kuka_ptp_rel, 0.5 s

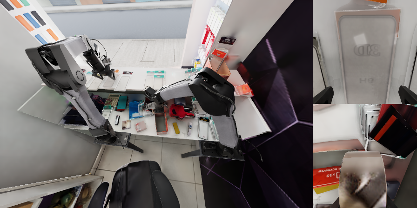R joints 58 128 82 -32 9 -43, 254 54 206, 24 8 -97, 95 17 25, 46. L joints 19 114 104 -73 3 20, 386 435 380, 11 -1 -99, -2 -100 0, 91. Camera -82 5 803, 53 10 -84, 11 -99 -5

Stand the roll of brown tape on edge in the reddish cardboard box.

R: GRIP(1.7)
L: PTP_REL {A1 -0.24, A2 0.06, A3 -4.21, A4 3.31, A5 -0.28, A6 0.03}
L: GRIP(92.0)
